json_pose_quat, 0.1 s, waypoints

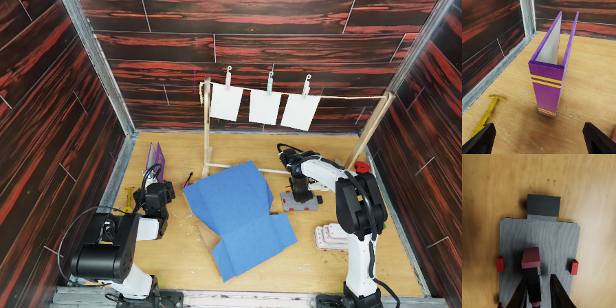R 373 -215 28, 0 -26 -96, -99 -12 3, 25. L 376 367 87, 82 41 -41, 42 -91 -7, 91. Camera -101 53 893, 63 2 -78, 3 -100 0
{"right": {"position": [0.373, -0.215, 0.028], "rotation": [0.099, 0.744, -0.655, 0.088], "gripper": 0.025}, "left": {"position": [0.376, 0.367, 0.087], "rotation": [0.147, -0.823, -0.160, -0.524], "gripper": 0.091}}

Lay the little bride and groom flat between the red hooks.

{"right": {"position": [0.369, -0.216, 0.039], "rotation": [0.089, 0.741, -0.660, 0.091]}}
